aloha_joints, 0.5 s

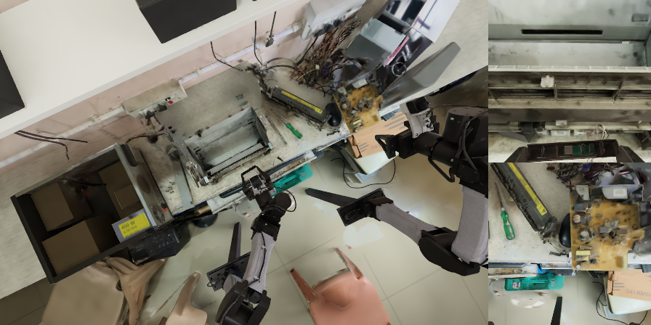R joints -13 75 100 -83 -5 -12, 276 -358 326, 51 -3 -86, -2 -100 2, 92. L joints -54 98 45 16 -49 -32, 342 64 111, 92 3 -40, 3 -100 1, 64. Camera 355 87 959, 4 -2 -100, -44 -90 0
[-0.938, 1.718, 0.788, 0.280, -0.852, -0.555, 0.69, -0.235, 1.318, 1.743, -1.454, -0.081, -0.203, 1.00]

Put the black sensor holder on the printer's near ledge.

[-0.941, 1.724, 0.797, 0.312, -0.819, -0.534, 0.64, -0.235, 1.318, 1.743, -1.454, -0.081, -0.203, 1.00]
